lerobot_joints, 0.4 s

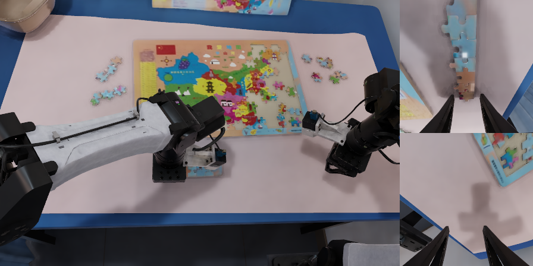R joints -14 85 56 -61 0 -69, 234 -397 71, 0 0 -100, 82 -58 0, 60. L joints -57 129 101 -63 0 33, 229 -23 19, -1 1 -100, -100 1 1, 46. Camera 15 0 700, 41 -13 -90, -5 -99 12
{"right_j1.pos": -13.9, "right_j2.pos": 85.3, "right_j3.pos": 55.8, "right_j4.pos": -60.7, "right_j5.pos": 0.3, "right_j6.pos": -68.9, "right_grip.pos": 63, "left_j1.pos": -57.3, "left_j2.pos": 129.2, "left_j3.pos": 101.4, "left_j4.pos": -62.9, "left_j5.pos": 0.4, "left_j6.pos": 32.7, "left_grip.pos": 48}

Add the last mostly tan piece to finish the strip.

{"right_j1.pos": -13.9, "right_j2.pos": 85.3, "right_j3.pos": 55.8, "right_j4.pos": -60.7, "right_j5.pos": 0.3, "right_j6.pos": -68.9, "right_grip.pos": 63, "left_j1.pos": -57.0, "left_j2.pos": 125.8, "left_j3.pos": 106.9, "left_j4.pos": -71.6, "left_j5.pos": 0.0, "left_j6.pos": 33.0, "left_grip.pos": 56}
